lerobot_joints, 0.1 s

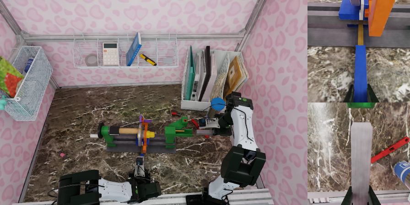R joints -18 96 88 -84 -11 -103, 285 -364 165, 1 20 -98, 100 -8 0, 20. L joints -83 107 45 -10 -54 -69, 178 5 20, 83 -7 -56, -8 -100 1, 16. Camera -88 -45 979, 57 -3 -82, -5 -100 0
{"right_j1.pos": -18.3, "right_j2.pos": 95.9, "right_j3.pos": 88.3, "right_j4.pos": -84.2, "right_j5.pos": -10.9, "right_j6.pos": -103.5, "right_grip.pos": 22, "left_j1.pos": -82.6, "left_j2.pos": 107.1, "left_j3.pos": 45.5, "left_j4.pos": -10.1, "left_j5.pos": -54.5, "left_j6.pos": -69.3, "left_grip.pos": 17}

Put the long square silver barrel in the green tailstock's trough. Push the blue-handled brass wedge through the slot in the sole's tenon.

{"right_j1.pos": -18.3, "right_j2.pos": 95.9, "right_j3.pos": 88.3, "right_j4.pos": -84.2, "right_j5.pos": -10.9, "right_j6.pos": -103.5, "right_grip.pos": 0, "left_j1.pos": -80.8, "left_j2.pos": 106.6, "left_j3.pos": 45.2, "left_j4.pos": -8.0, "left_j5.pos": -53.2, "left_j6.pos": -67.1, "left_grip.pos": 0}
